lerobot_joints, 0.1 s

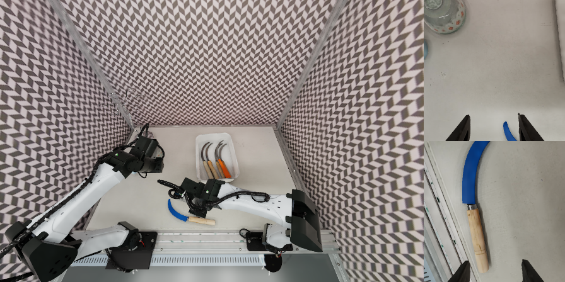R joints 69 90 70 -52 -1 -7, 122 15 132, 8 28 -96, 97 -25 0, 46. L joints -24 74 69 -60 -11 -21, 286 213 203, 45 0 -89, -1 -100 -1, 46. Camera -42 -58 798, 63 1 -78, 0 -100 -1
{"right_j1.pos": 68.6, "right_j2.pos": 89.8, "right_j3.pos": 70.0, "right_j4.pos": -52.5, "right_j5.pos": -0.9, "right_j6.pos": -6.9, "right_grip.pos": 48, "left_j1.pos": -24.1, "left_j2.pos": 73.7, "left_j3.pos": 69.3, "left_j4.pos": -60.3, "left_j5.pos": -10.9, "left_j6.pos": -21.2, "left_grip.pos": 48}

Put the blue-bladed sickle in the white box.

{"right_j1.pos": 72.9, "right_j2.pos": 88.7, "right_j3.pos": 66.3, "right_j4.pos": -46.6, "right_j5.pos": -1.7, "right_j6.pos": -7.4, "right_grip.pos": 50, "left_j1.pos": -24.1, "left_j2.pos": 73.7, "left_j3.pos": 69.3, "left_j4.pos": -60.3, "left_j5.pos": -10.9, "left_j6.pos": -21.2, "left_grip.pos": 49}
